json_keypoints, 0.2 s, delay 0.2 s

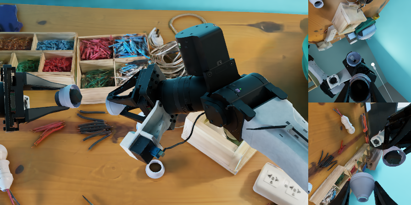R 384 60 246, 17 85 -50, 16 48 86, 38. L 377 157 270, 26 -92 -28, 87 10 47, 32. Camera 30 18 792, 55 -3 -84, 1 -100 4
{"right": {"points": [363.2, -42.2, 305.9, 379.2, 45.9, 220.8, 388.4, 73.6, 271.0]}, "left": {"points": [345.3, 267.9, 303.4, 399.2, 159.7, 282.3, 354.1, 154.3, 257.8]}}

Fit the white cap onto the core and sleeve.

{"right": {"points": [355.1, -21.2, 332.0, 372.0, 82.2, 268.9, 371.7, 98.5, 313.3]}, "left": {"points": [345.3, 267.8, 303.3, 394.8, 159.0, 279.9, 358.5, 154.7, 260.1]}}
